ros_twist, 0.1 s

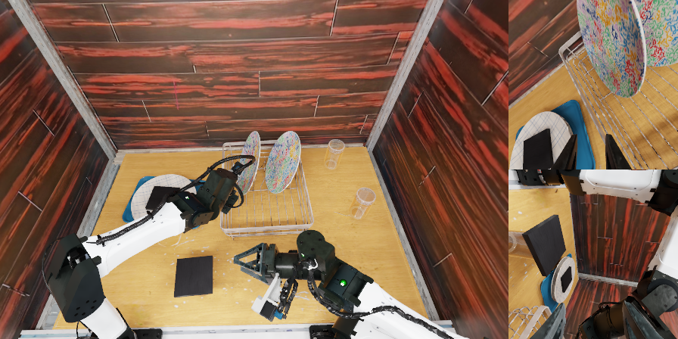R 128 -31 259, 14 97 -21, -2 22 98, 55. L 389 31 214, 80 -10 -60, -43 -79 -43, 26. Camera -110 -69 898, 64 0 -77, -2 -100 -2

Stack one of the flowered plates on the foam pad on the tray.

right_twist: {linear: {x: -0.043, y: 0.043, z: -0.098}, angular: {x: -0.03, y: 0.09, z: -0.12}}
right_gripper: {position: 0.056}
left_twist: {linear: {x: -0.006, y: -0.130, z: 0.050}, angular: {x: -0.32, y: -0.06, z: 0.38}}
left_gripper: {position: 0.025}
